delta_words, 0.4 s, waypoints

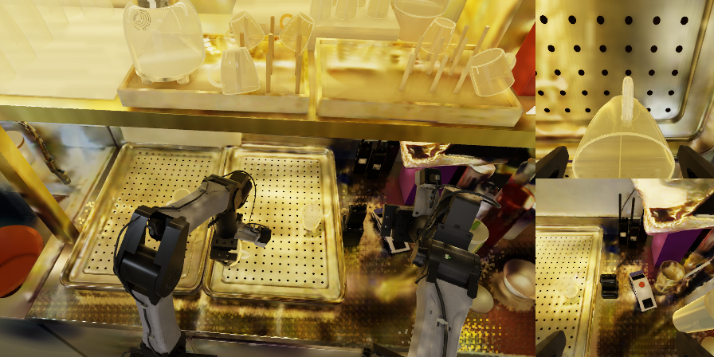R 306 596 438, 9 56 83, 99 0 -11, 92. L -102 833 490, 0 100 -1, -8 -1 -100, 92. Camera 940, 0 74 67, 100 -1 0

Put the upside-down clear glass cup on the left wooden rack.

R right 0 L left 1 near 1 tipaway 0 close 7
